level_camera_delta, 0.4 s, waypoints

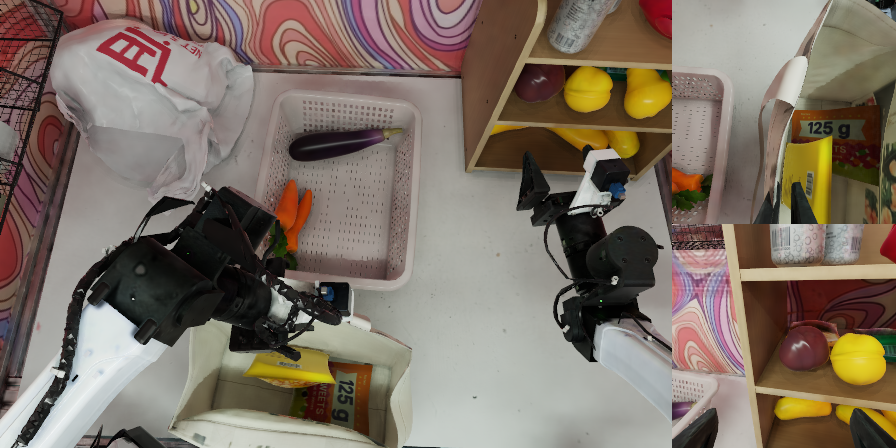R 318 671 389, -14 -5 99, 99 3 14, 81. L -35 660 151, 57 82 -3, -7 1 -100, 6. Camera 905, 1 92 39, 100 -1 0

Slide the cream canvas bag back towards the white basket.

R499500500500499500501 L523494508499491499494
